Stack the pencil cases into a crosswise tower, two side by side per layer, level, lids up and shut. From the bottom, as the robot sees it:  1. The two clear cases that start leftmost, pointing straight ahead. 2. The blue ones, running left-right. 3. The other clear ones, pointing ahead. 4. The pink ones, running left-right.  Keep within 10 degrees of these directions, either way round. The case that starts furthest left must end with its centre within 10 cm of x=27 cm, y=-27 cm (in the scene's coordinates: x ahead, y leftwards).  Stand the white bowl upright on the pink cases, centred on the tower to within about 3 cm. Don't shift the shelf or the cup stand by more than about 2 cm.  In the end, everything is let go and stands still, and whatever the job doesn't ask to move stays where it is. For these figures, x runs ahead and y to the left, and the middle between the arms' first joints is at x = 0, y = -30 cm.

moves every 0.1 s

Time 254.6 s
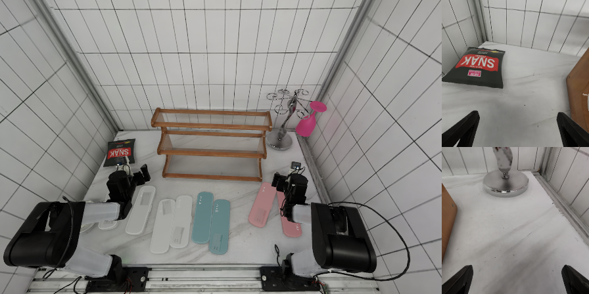C550 R578683364521544587597499477093 L400675369482533592597492522092

R493498496498499500500 L504498493497501500500
R487496492496498500500 L509497487495501500500
R476495485493498501500 L516496475490502499500
R467497480491497501500 L523497467486502499500
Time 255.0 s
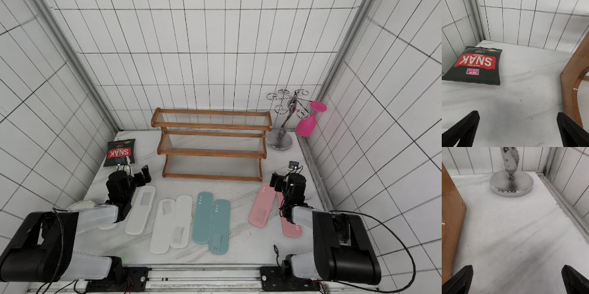C550 R573680362518545587598499480093 L404672365485536592598492519092

R469503478489498501500 L519504466484501499500
R471510474486499501500 L518513461481500499500
R472514472484500501500 L516519458478499500500
R468513471484500501500 L519517454477500500500
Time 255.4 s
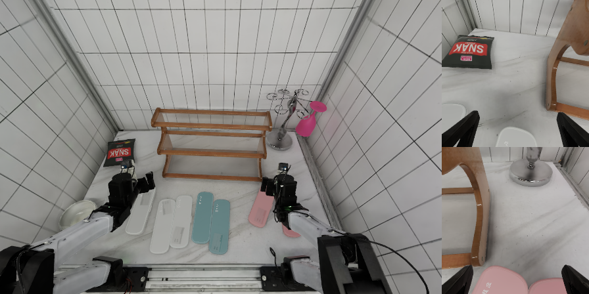C550 R560680356512554583599498487093 L412672355489549587599494516092

R479509478488501501500 L511513465482499500500
R480505480489502501500 L510510466482498500500
R477503480489502500500 L513507465482498500500
R468501477488500500500 L519503460482499500500
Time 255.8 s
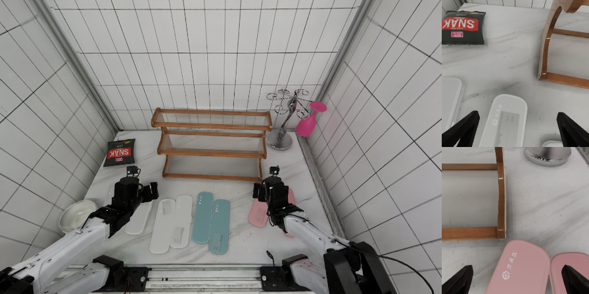C550 R550682349508563577600498491093 L419675344493563578599496513092

R477499482491501500500 L512500468486498500500
R481501481490502500500 L508503466485497501500
R479503479489502500500 L510504463483497501500
R469502476489500500500 L516501458482498501500
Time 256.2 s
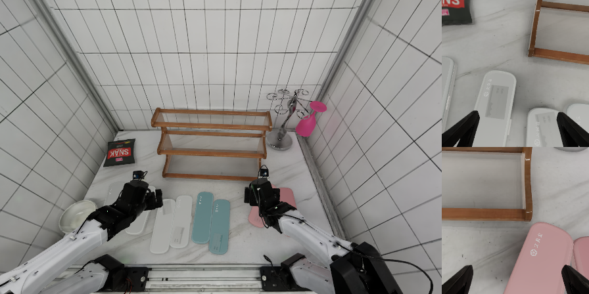C550 R540682344504570571600498496093 L426676334496574567599497510092

R478501482491501500500 L510499467487497501500
R481504481490502499500 L506500466486496502500
R479506479489502499500 L507502463485496502500
R471506476488500499500 L513499459484497502500
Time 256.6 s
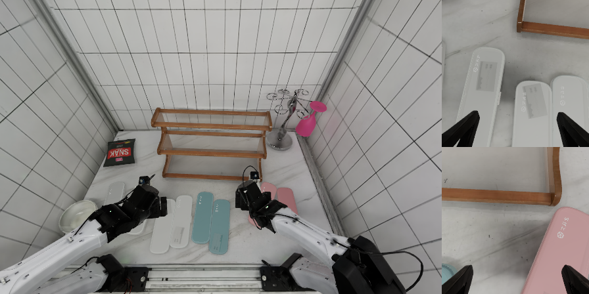C550 R530683338501577564600499500093 L433676324498582557600497507092

R479504481491501499500 L508499468487497502500
R482504483491502498500 L505502466486496503500
R481505482491502498500 L507503463485496503500
R474505479490500498500 L515502458483498502500
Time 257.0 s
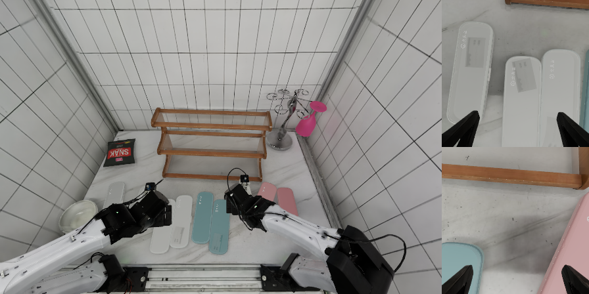C550 R521685332498582557600500503093 L439677315498589546600499505092

R482504484492501498500 L509500467486497501500
R489504487493502498500 L508501466485497501500
R493506489494502499500 L510501463484497502500
R490507488494501499500 L516502457482499502500
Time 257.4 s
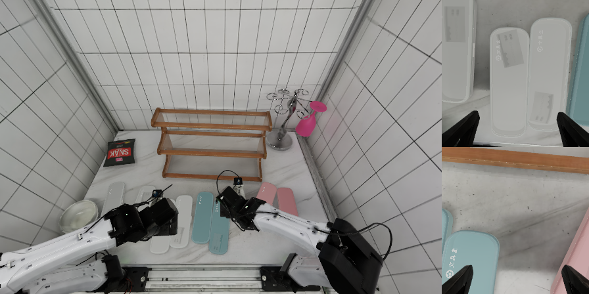C550 R516686329498585552600500503093 L446677305500594533600498503092

R491505491495500499500 L510500466486498502500
R495502494497501499500 L508501466485497502500
R498499497 L510501463484498502500
R500499497 L515501458482499503500
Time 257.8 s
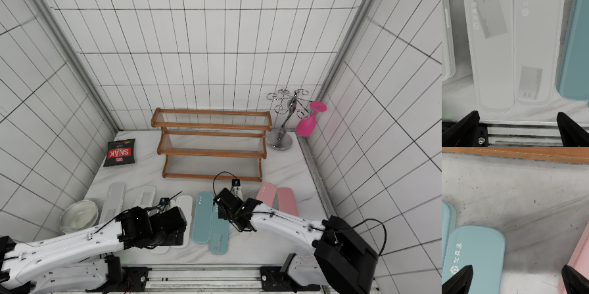C550 R514688327498586550600500503093 L453679295502598520600498501092

R500499498 L509500466486499503500
R500499498 L507502470487498503500
R500499498 L504504472488498503500
R500499498 L505505473488498503500
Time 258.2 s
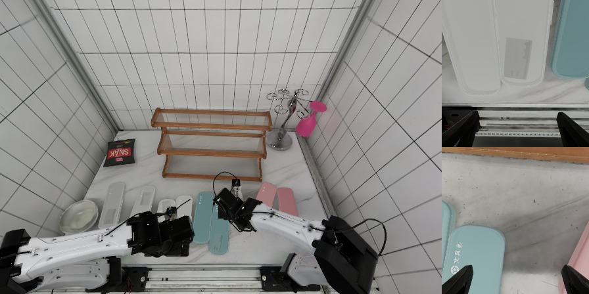C550 R514688327498586550600501503093 L457681286502600508600498500092

R500499498 L505504476489498503500
R500499498 L504502481491498502500
L502503488494498502500
L500504493497498502500
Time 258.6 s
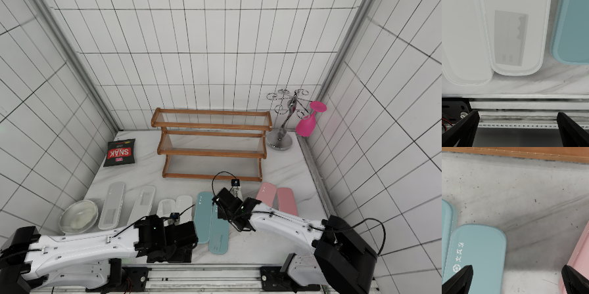C550 R514687327499587550600500503093 L460683281502600500600498500092

L498506496498499502500
L495508496499499503500
L493510496499499504500
L491511496499499505500
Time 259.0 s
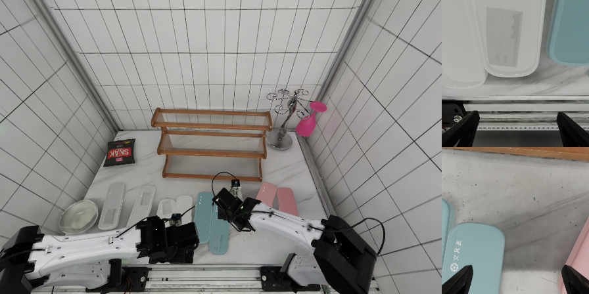C550 R514688326499587549600499503093 L461685281504600500600496500092

L491509497499499504500
L491506497499499504500
L491503497499499504500
L492502497499499504500
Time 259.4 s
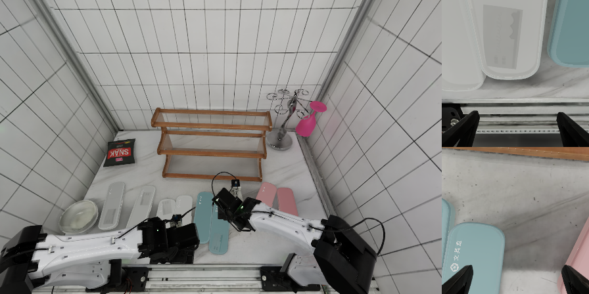C550 R514687326499587549600499503093 L461686281504600500600496500092

L491502497499499505500
L490502497498499505500
L490502497498499505500
L490501497499499505500
L490501497499499505500
L490501497499499505500
L490501497499499505500
L490501497499499505500
L490501497499499505500
L490501497499499505500
L489503496499500505500
L488506495499501505500
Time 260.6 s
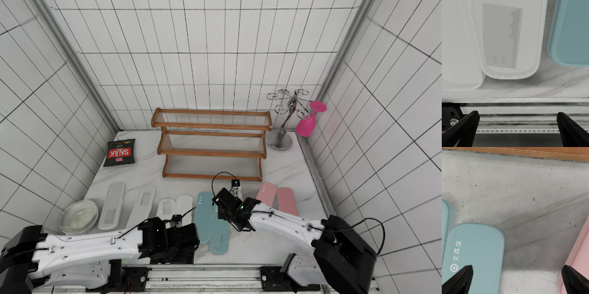C550 R514687327500587549600499502093 L461686281504600500600496500092

L487512495499501505500
L488516495499502504500
L492518497
L497519499
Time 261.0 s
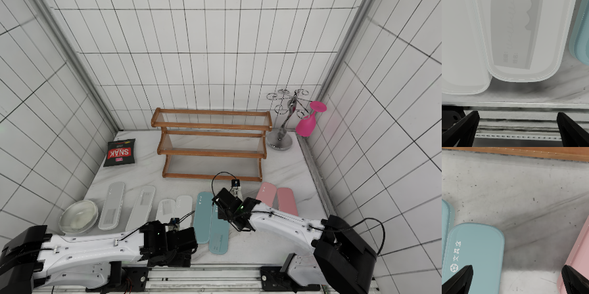C550 R514687327500587549600499502093 L458691279500600498600500499092

L500518500
L501516501
L502513501
L501510501
